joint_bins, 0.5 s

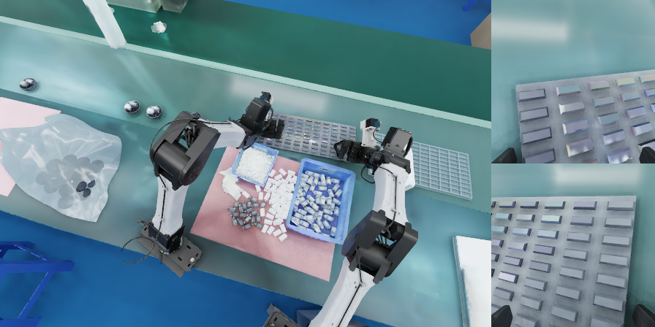R joints 8 152 131 -36 -30 -12, 607 -64 27, 40 56 -73, 55 -78 -30, 94. L joints -1 120 67 10 2 -20, 529 216 27, 74 -5 -67, 18 -94 27, 95. Camera 63 -7 798, 33 24 -91, 59 -81 0

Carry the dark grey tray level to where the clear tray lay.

128 128 127 128 128 128 254 128 128 127 129 126 128 255
